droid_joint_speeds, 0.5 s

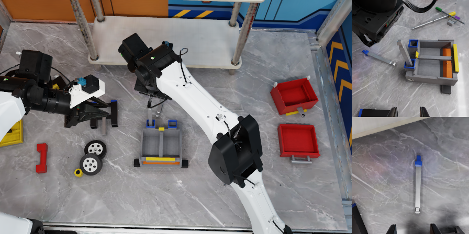R joints 41 134 134 -73 15 53, 415 5 124, 36 -2 -93, -23 -97 -7, 34. L joints -5 90 69 -48 52 65, 316 139 178, 14 -81 -57, -99 -16 0, 23. Camera -43 -40 890, 43 -1 -90, 2 -100 2

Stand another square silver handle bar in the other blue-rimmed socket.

[-0.01, 0.13, 0.04, -0.02, -0.02, 0.00, 0.63, 0.00, 0.00, 0.00, 0.00, 0.00, 0.00, 0.75]
